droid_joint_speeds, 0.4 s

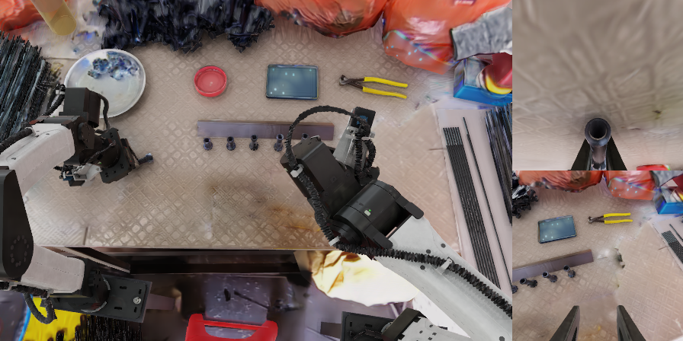R joints 50 77 68 -51 42 48, 286 -134 217, 74 -14 -65, -17 -99 2, 33. L joints 8 92 47 -36 18 -115, 284 292 15, 18 -29 -94, 85 53 0, 13. Camera 8 -14 853, 34 4 -94, 14 -99 1

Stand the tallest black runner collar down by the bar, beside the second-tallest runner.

[-0.42, -0.22, 0.09, -0.21, -0.35, -0.42, 0.64, -0.01, -0.01, -0.01, 0.00, 0.00, -0.01, 1.00]
